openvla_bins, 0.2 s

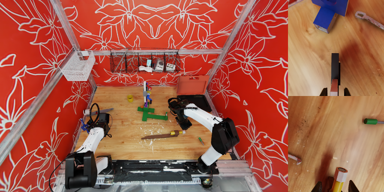R 290 221 835, 34 63 70, 35 60 -72, 34. L -322 276 858, -43 40 81, 48 -66 58, 22. Camera 881, -1 -65 -76

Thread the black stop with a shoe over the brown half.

128 128 128 128 128 128 88 128 128 128 128 128 128 0
